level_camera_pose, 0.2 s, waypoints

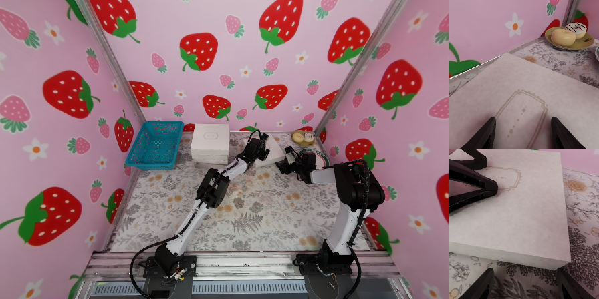R 337 778 548, -38 55 75, 89 -2 46, 69. L 233 742 626, 59 39 70, 76 0 -65, 61. Camera 798, 0 77 64, 100 0 0
R584695387462555575589498546069 L558685406559539570576500435061

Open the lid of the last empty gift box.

R584694384459555573587500549068 L558688406558542569576500435062
